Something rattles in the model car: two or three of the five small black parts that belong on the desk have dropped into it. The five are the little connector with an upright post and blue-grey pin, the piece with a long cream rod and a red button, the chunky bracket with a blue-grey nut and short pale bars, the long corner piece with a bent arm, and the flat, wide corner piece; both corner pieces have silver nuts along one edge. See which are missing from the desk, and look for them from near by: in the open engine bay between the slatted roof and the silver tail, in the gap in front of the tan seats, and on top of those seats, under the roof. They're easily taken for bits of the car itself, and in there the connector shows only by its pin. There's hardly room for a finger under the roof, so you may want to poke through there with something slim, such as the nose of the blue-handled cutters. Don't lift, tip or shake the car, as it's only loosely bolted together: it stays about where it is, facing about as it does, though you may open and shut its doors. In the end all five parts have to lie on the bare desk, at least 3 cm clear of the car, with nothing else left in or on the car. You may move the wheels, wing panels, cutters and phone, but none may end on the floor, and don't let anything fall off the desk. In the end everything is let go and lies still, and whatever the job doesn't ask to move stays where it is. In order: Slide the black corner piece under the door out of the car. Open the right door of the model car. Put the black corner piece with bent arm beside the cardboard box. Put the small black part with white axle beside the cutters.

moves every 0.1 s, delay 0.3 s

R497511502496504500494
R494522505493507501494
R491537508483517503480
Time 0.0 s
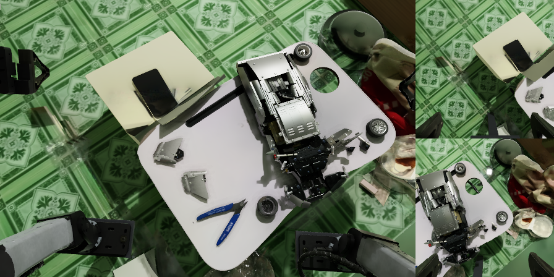C575 R587611302501588548600501494093 L417613312505589545600498493093

R490546510474527504483
R491550509469534507474
R492549504467538508483
R492544500471540511474
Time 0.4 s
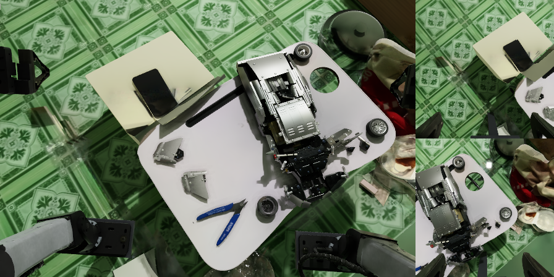C575 R584618304502592539599503488076 L417613312505589545600498493093

R489541498474540513482
R483541498474539518474
R481541499474539522483
R478542500473539526487
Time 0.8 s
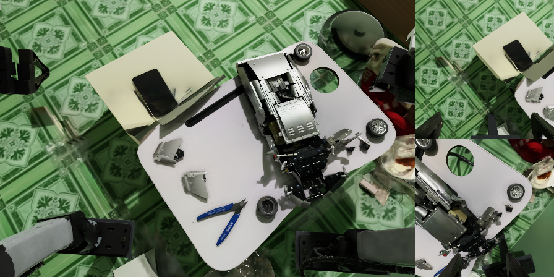C575 R582636310500600508589503454043 L417613312505589545600498493093

R478541500472539528495
R474540500473537531500
R471540500474535534500
R471534498481527528500
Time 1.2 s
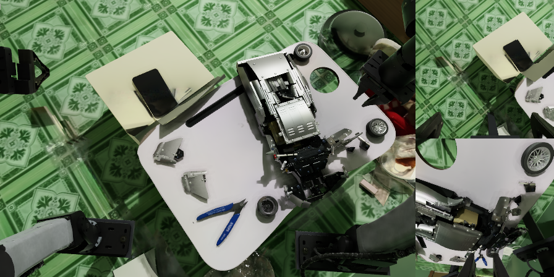C575 R577651313479597487565505425019 L417613312505589545600498493093

R473526498488520521500
R480511498493512513500
R487502499496508508500
R492498498496504505500
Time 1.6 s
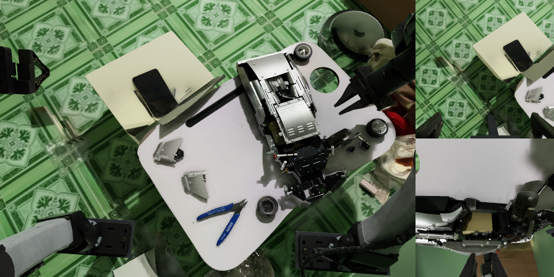C575 R572666313448583479537501407018 L417613312505589545600498493093

R493498495495503504500
R494498492494502504500
R495498492494501504500
R496499491494501503500
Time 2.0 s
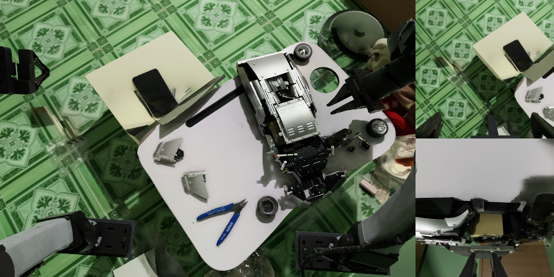C575 R569668315441579484530503405018 L417613312505589545600498493093

R496499491494500502500
R497499493496500501500
R499500495
R500500497
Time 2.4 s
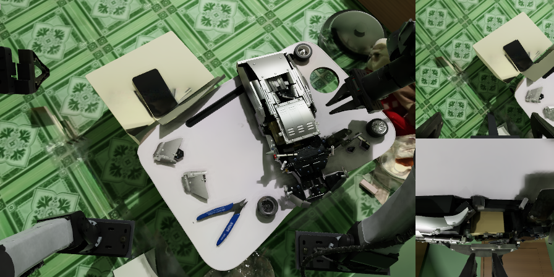C575 R568668315439578483529502404018 L417613312505589545600498493093

hold
hold
hold
hold
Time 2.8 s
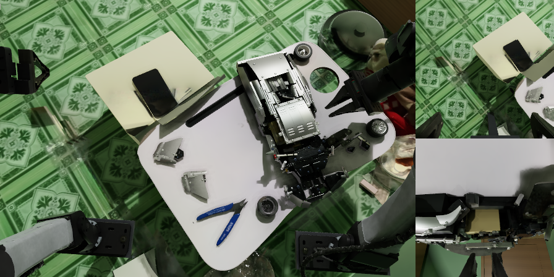C575 R568668313438577481529500404018 L417613312505589545600498493093

R495506501497498503495
R489511500493496506495
R485513500492495507494
R483511500495494507500
R485505500499496505500
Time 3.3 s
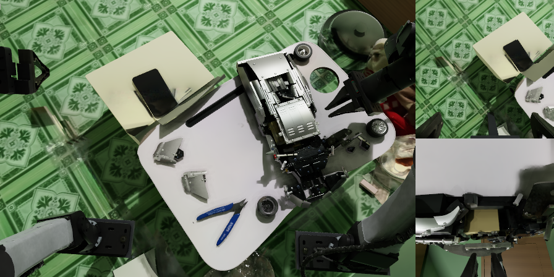C575 R568669313438575479529497404015 L417613312505589545600498493093

R488503500501497503500
R493501501
R496501501
R498501502
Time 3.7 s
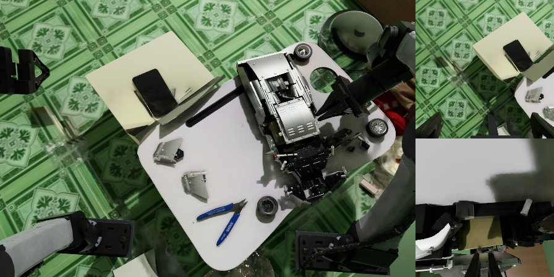C575 R563673312435570470533491406010 L417613312505589545600498493093

R498501502
R498501502
R498501502
R498501502
R499501502
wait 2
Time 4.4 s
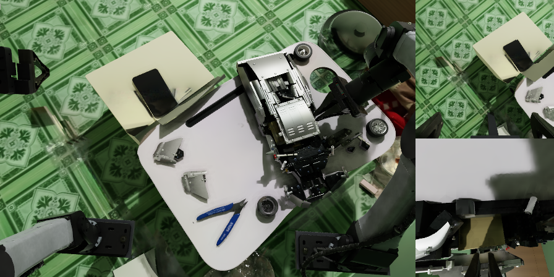C575 R562673312434569470534492406010 L417613312505589545600498493093

hold
hold
R499501499
R498502499
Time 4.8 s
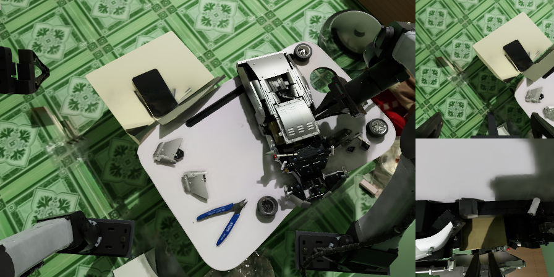C575 R562674312434569470535493406010 L417613312505589545600498493093

R498502499
R497502499
R498502500
R498502499
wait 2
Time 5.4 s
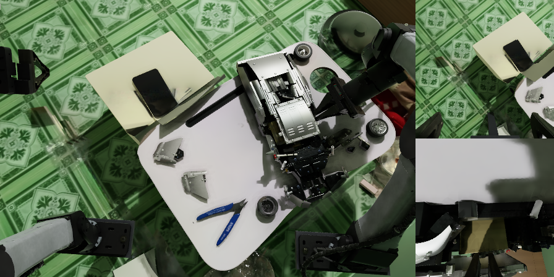C575 R561675312434569470535493407010 L417613312505589545600498493093

hold
hold
hold
hold
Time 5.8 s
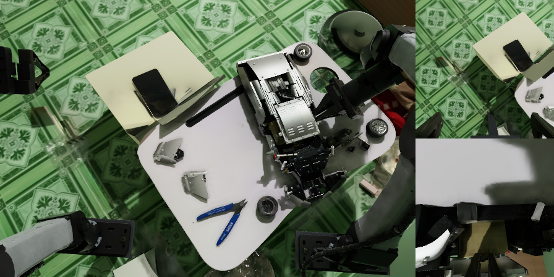C575 R561675312434569470535494407010 L417613312505589545600498493093

hold
hold
hold
hold
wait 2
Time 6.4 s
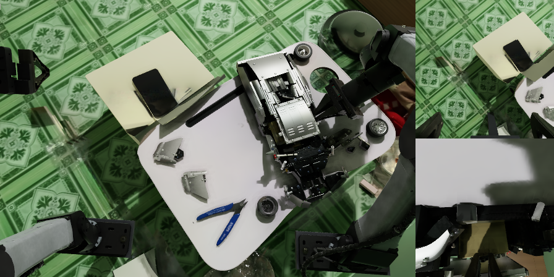C575 R561675312434569470535493407010 L417613312505589545600498493093

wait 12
R500499501500500500495
R500499500500500500495
hold
hold
hold
hold
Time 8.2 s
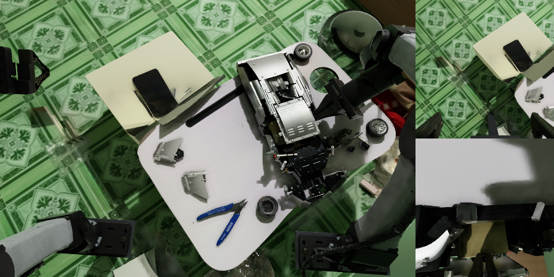C575 R561675312434569470535493407006 L417613312505589545600498493093

R500499500500500500506
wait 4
R502500501
R504500502
R507500503
R509500503
R509501502
R510503501
R509505500
R508506499
R506507498
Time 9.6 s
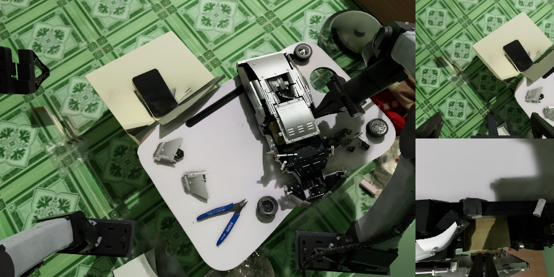C575 R561674313434570472535495406006 L417613312505589545600498493093

R506507498
R506507498
R505507498
R504507498
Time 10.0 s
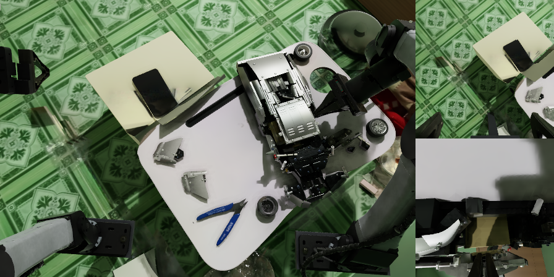C575 R562673313434570472535496406006 L417613312505589545600498493093

R503506498
R501504498
hold
hold
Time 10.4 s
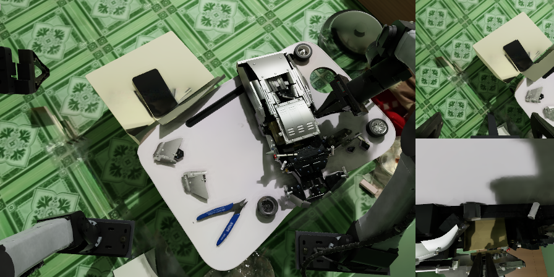C575 R563674313434569471535494406006 L417613312505589545600498493093

hold
R501500499500500500521
R501500499500500500521
R502500496501501500531
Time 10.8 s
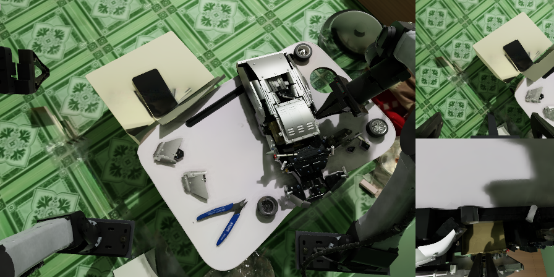C575 R563675313434569470535493407005 L417613312505589545600498493093

R502501493501501500519
R500502492506503494510
R499501497514506489500
R498498503517507486500
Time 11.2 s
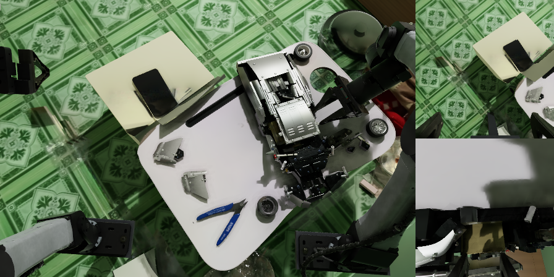C575 R564675312434568469535492407039 L417613312505589545600498493093

R498497510518507487500
R496502514514505491500
R494505511509503494500
R496503510507503496500
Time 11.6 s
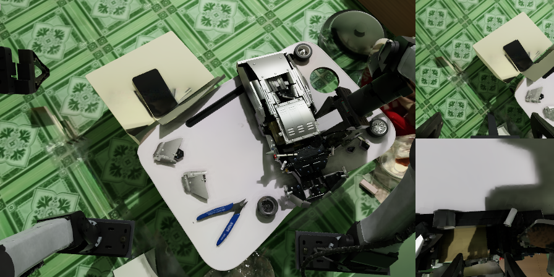C575 R564676307438575476530495405043 L417613312505589545600498493093

R497500509506502497500
R498497508506501498500
R499496507505501498500
R498495507505501499500
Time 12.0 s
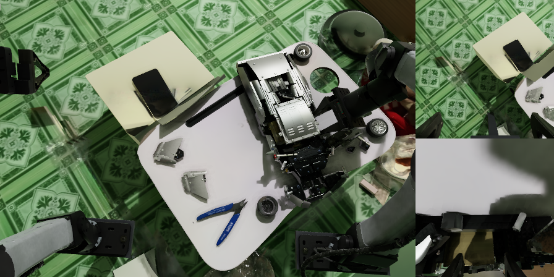C575 R563678308442579482528498404043 L417613312505589545600498493093

R498495506505501499500
R498496505505500499500
R498497503503500499500
R499499502
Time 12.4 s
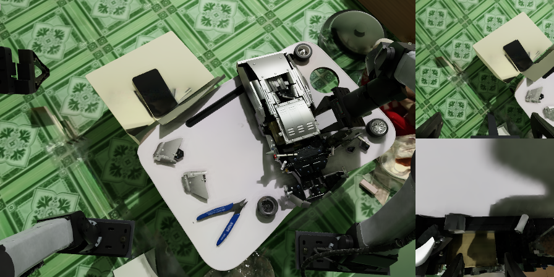C575 R563678309442580483527499404043 L417613312505589545600498493093

hold
hold
hold
R501500497
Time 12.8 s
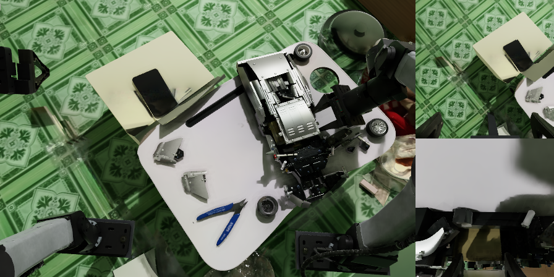C575 R562676310443581486527502404043 L417613312505589545600498493093

R502499496499500501500
R501498495498500504500
R500497496498500507500
R498496495497500510500
R498496495496500513500
R497498496496500511500
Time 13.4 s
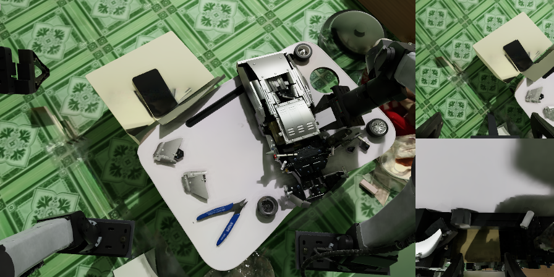C575 R562677309443581486527502404043 L417613312505589545600498493093

R497500497496499508500
R497499498497499506500
R498499499497500504500
R498500500497500504500
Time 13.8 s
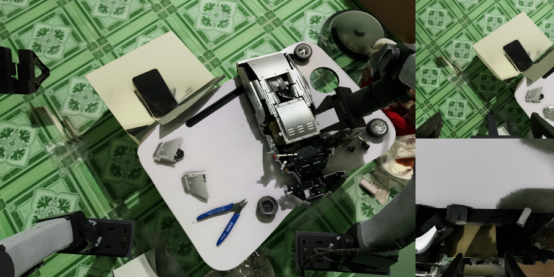C575 R562676308437576485527503404043 L417613312505589545600498493093

R498501500497500504500
R499501500498500503500
hold
hold
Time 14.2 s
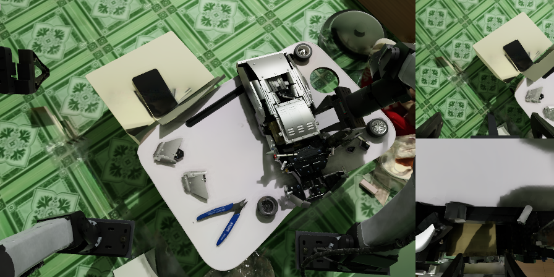C575 R562675308436575484527503404043 L417613312505589545600498493093

hold
hold
hold
hold
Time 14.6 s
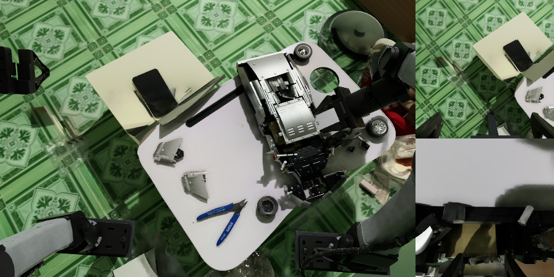C575 R561675308434573483527502404043 L417613312505589545600498493093

R500500500500500500495
R500500500500500500495
R500500500500500500495
R500500500500500500495
R500500500500500500495
R500500500500500500495
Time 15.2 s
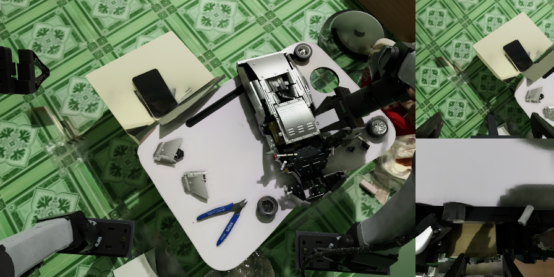C575 R561675308434573483527502404039 L417613312505589545600498493093

R500500500500500500495
R500500500500500500495
R500500500500500500495
R500500500500500500495
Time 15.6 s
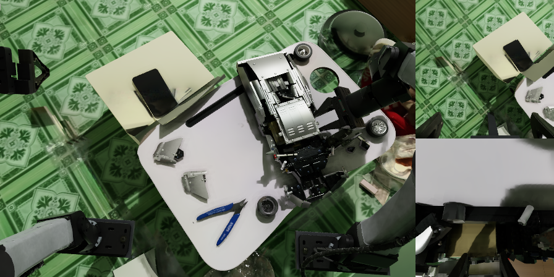C575 R561675308434573483527502404033 L417613312505589545600498493093

R500500500500500500495
R500500500500500500508
hold
hold
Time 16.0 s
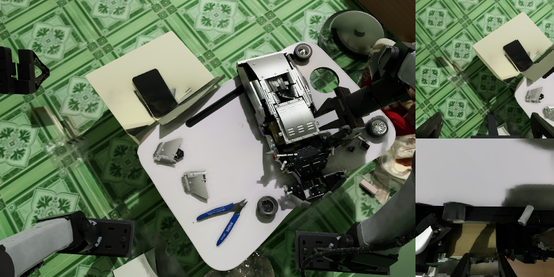C575 R561675308434573483527502404031 L417613312505589545600498493093

hold
R504500502
R508499503
R513499506
R515498506
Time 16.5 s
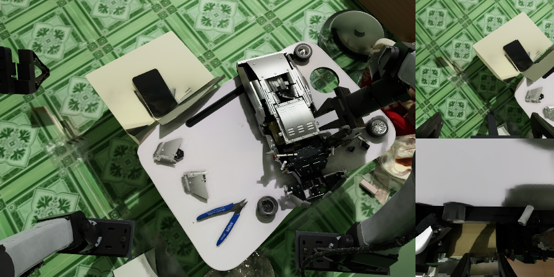C575 R562675308434573483527502404031 L417613312505589545600498493093

R518499508
R520499508
R525500510500498493500
R529501511502498487500
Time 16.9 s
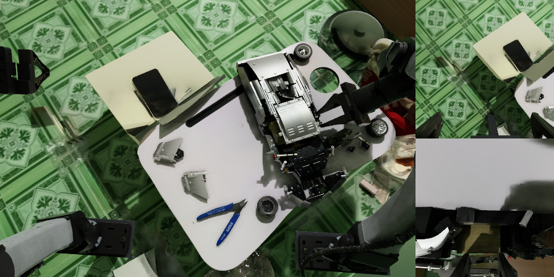C575 R566675311433573485526503403031 L417613312505589545600498493093

R534503514504498481500
R538507517504499477500
R541515520504500476500
R543523523505500477500
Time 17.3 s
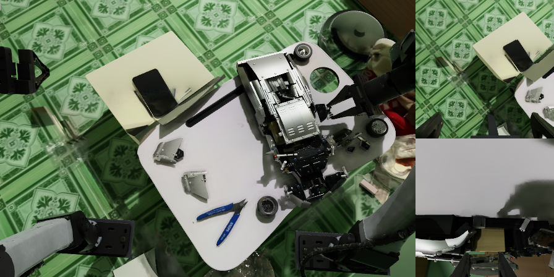C575 R573675317437577487526505404031 L417613312505589545600498493093

R537527520504500481500
R530528516503500484500
R520522512503501489500
R513518510503501492500
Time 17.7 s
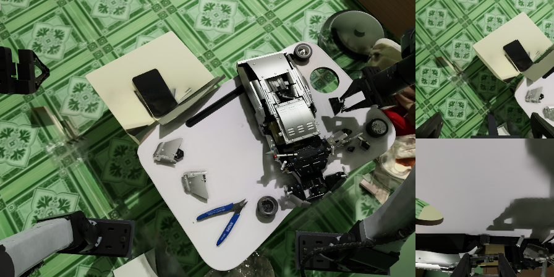C575 R582676321451586490528504404031 L417613312505589545600498493093

R509512507503501494500
R507509504501501495500
R505507502500501496500
R505507501500501496500
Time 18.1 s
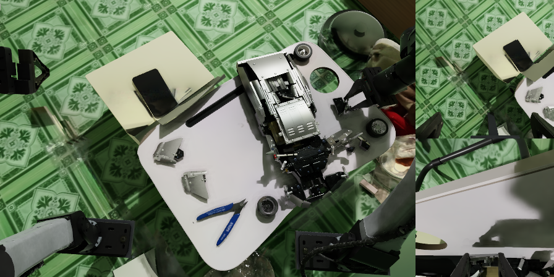C575 R588683324459591491528503404031 L417613312505589545600498493093

R504506501500501496500
R504506501500501496500
R503505501
R502503500
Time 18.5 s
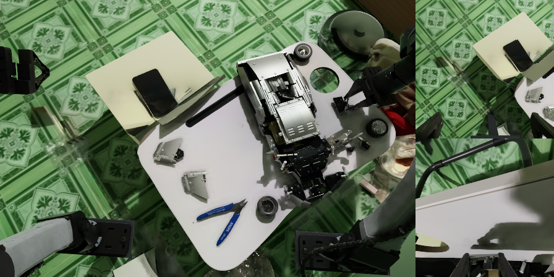C575 R589684325460591492528504404031 L417613312505589545600498493093

hold
hold
hold
hold
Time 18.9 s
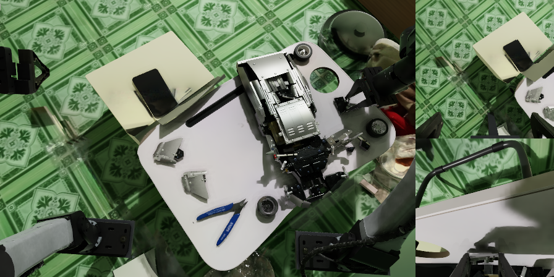C575 R590685325463592492527503404031 L417613312505589545600498493093

R499500500500500501514
R499500500500500501514
R499500500500500501509
hold
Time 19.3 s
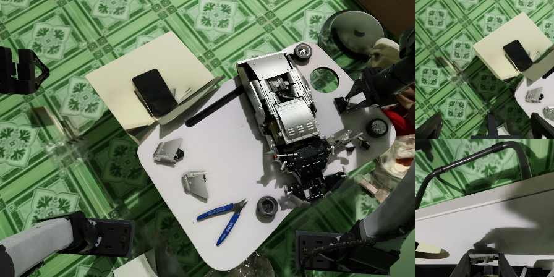C575 R590685325463593492527503404033 L417613312505589545600498493093

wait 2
R503491500
R507482500
R511474488499499500495
R515470476498498499495
R514472459498498499494
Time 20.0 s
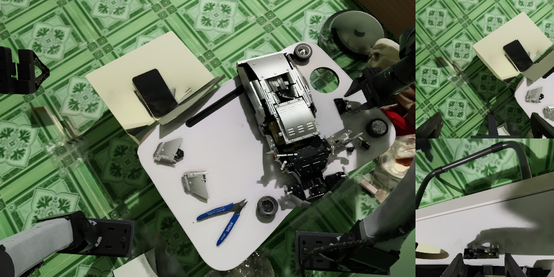C575 R590685325463592492527502404044 L417613312505589545600498493093

R512471449499497498494
R509476445501497498494
R508482447502497498494
R501488453503497498494
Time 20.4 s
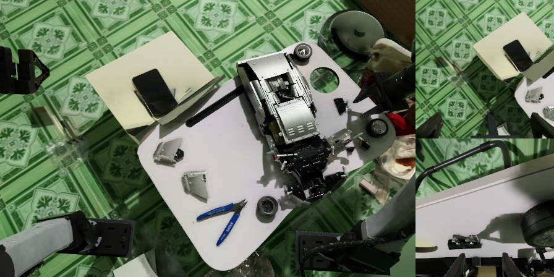C575 R593681318462592489526499404037 L417613312505589545600498493093

R495492462504497498494
R488493476505496497494
R484494487506497497494
R483494500506498497494
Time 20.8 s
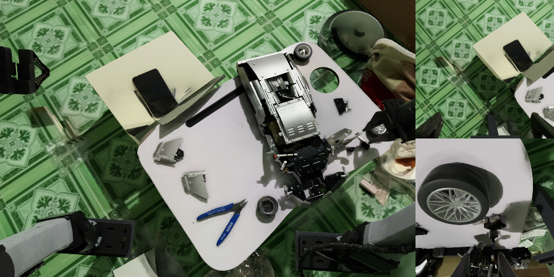C575 R594677299461591486526496404029 L417613312505589545600498493093

R481494507505499497494
R488493516505500498494
R495493519504501498494
R499492523504502499494
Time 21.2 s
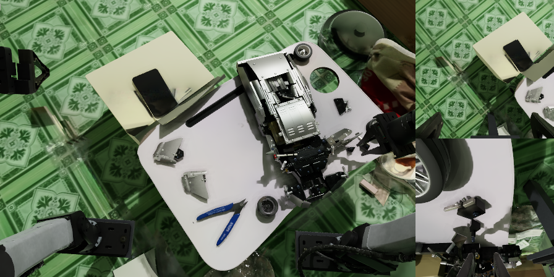C575 R588677292462591485529497404021 L417613312505589545600498493093

R500493527504502499495
R496495526503501500495
R494495524502501501495
R493495522502501501495
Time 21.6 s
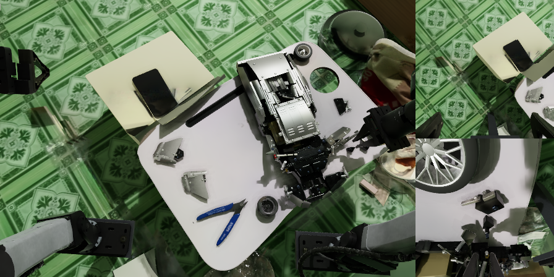C575 R586677297464593487529498404012 L417613312505589545600498493093

R492494520502501501495
R493494513
R495494508
R497494505
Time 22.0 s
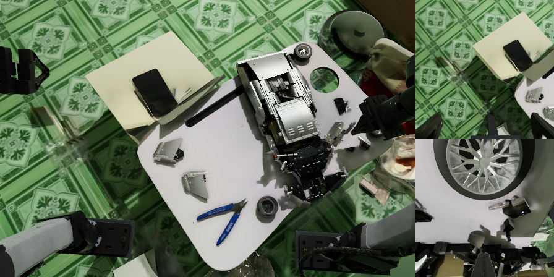C575 R585677303465593488529498404001 L417613312505589545600498493093

R498494505
R498494504501501501507
R498494505
R498494503
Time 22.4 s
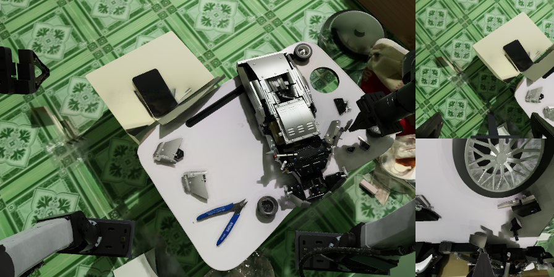C575 R585677305465593488529498404000 L417613312505589545600498493093

R498496501
R498498499
R499498499
hold
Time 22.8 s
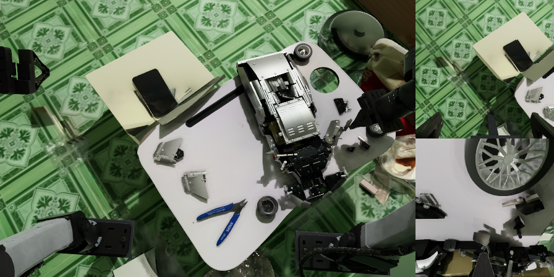C575 R585676306464593489528500404000 L417613312505589545600498493093

hold
hold
hold
R496499505
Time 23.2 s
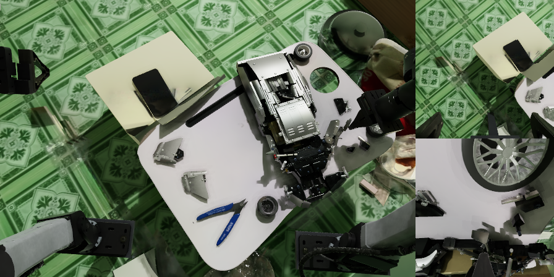C575 R584676306463592488528499404000 L417613312505589545600498493093

R491500510
R487500512
R485502512
R486504509
R487504508
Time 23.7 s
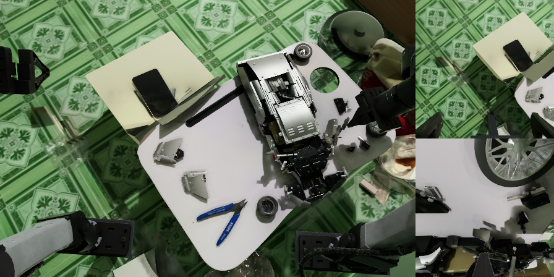C575 R582675308464593489529500404000 L417613312505589545600498493093

R492503506
R497503505
R498504504
R498504503
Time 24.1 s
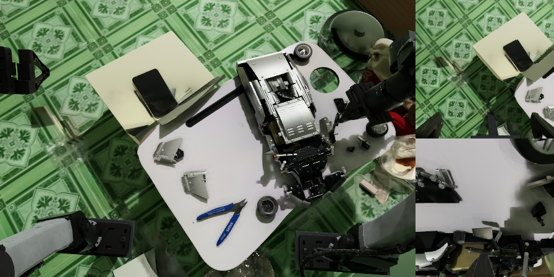C575 R578675310464593488529499404000 L417613312505589545600498493093

R499504503
R499504503
R498504503
R499503502
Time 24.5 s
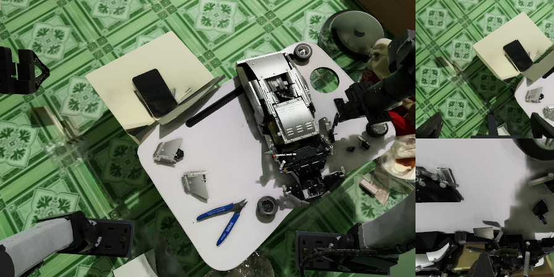C575 R578675310464593488528499404000 L417613312505589545600498493093

R499501501
hold
hold
hold
